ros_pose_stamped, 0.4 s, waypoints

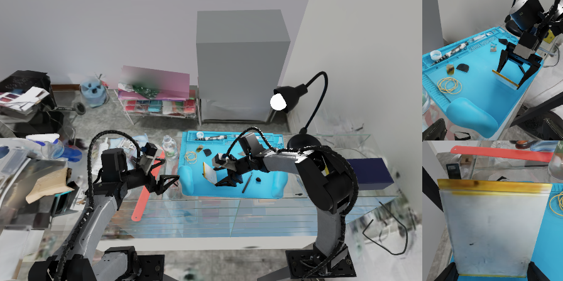R 305 16 47, -11 84 -54, 99 7 -9, 65. L 279 181 172, 44 -79 -42, -78 -57 26, 93. Camera -80 43 888, 55 -1 -84, -3 -100 -1
right_pose: {position: {x: 0.3046, y: 0.0163, z: 0.0466}, orientation: {x: -0.612, y: -0.627, z: -0.298, w: 0.379}}
right_gripper: {position: 0.0652}
left_pose: {position: {x: 0.2786, y: 0.1810, z: 0.1721}, orientation: {x: 0.780, y: -0.319, z: 0.420, w: 0.337}}
left_gripper: {position: 0.0932}

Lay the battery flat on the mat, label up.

right_pose: {position: {x: 0.3067, y: 0.0190, z: 0.1023}, orientation: {x: -0.511, y: -0.551, z: -0.445, w: 0.487}}
right_gripper: {position: 0.0532}
left_pose: {position: {x: 0.2894, y: 0.1218, z: 0.1623}, orientation: {x: 0.631, y: -0.422, z: 0.491, w: 0.426}}
